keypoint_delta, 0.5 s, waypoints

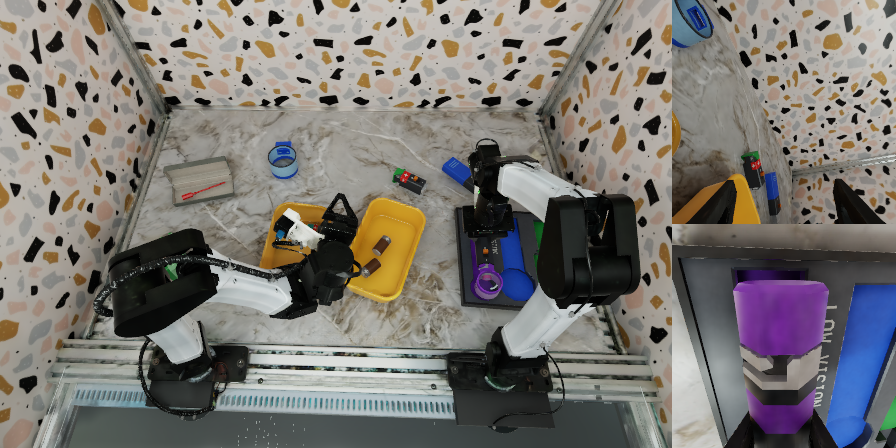R 324 791 418, 18 98 -1, 98 -18 -9, 35. L -14 663 420, 8 8 99, 30 -95 6, 65. Camera 842, -2 87 50, 100 2 0

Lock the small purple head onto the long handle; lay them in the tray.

R503509502485495505460510509 L500500500501496500499505500
